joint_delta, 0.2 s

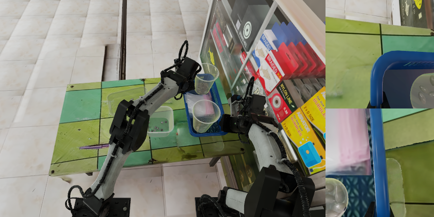R joints -15 76 49 -38 -20 -5, 308 -251 113, 49 23 -84, -1 -96 -27, 10. L joints -36 136 122 -39 -11 -41, 513 -99 116, 60 -19 -77, 6 -96 28, 4. Camera -80 17 825, 54 -2 -84, -1 -100 2

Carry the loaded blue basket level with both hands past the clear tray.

R502484521465472475490 L501467479489492504496
